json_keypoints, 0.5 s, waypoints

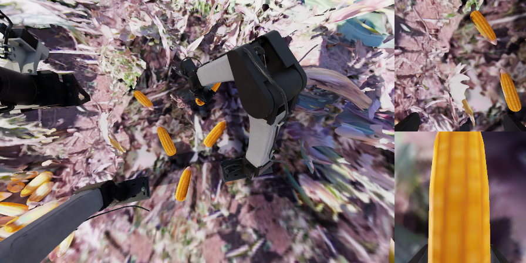R 384 -160 130, 30 -35 -89, -77 -64 -1, 53. L 267 260 401, 32 -1 -95, -1 -100 1, 82. Camera 48 -14 715, 24 -11 -96, -18 -98 7
{"right": {"points": [347.6, -118.2, 236.8, 411.7, -137.0, 130.6, 355.3, -183.8, 130.1]}, "left": {"points": [227.8, 261.0, 514.6, 266.3, 208.9, 401.4, 267.3, 311.0, 400.8]}}

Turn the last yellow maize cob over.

{"right": {"points": [346.6, -119.2, 232.7, 404.2, -142.7, 126.0, 359.3, -179.8, 125.9]}, "left": {"points": [227.8, 261.0, 514.6, 266.3, 208.5, 401.4, 267.2, 311.4, 400.8]}}
